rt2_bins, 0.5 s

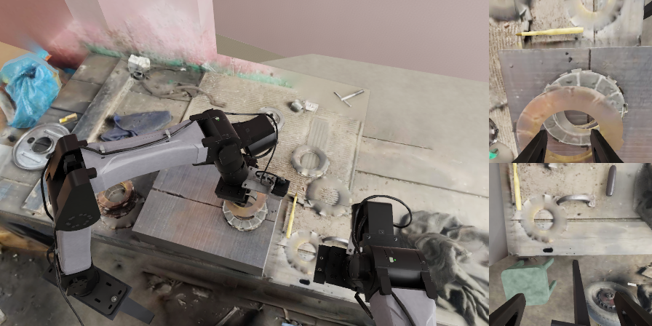R 250 -214 175, 23 5 -97, 22 -98 0, 91. L 323 50 148, 7 -19 -98, -99 -16 -4, 46. Camera 8 -110 861, 47 24 -85, 45 -89 0

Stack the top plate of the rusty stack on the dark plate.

0 128 128 128 128 128 128 0 128 128 128 128 128 128 73
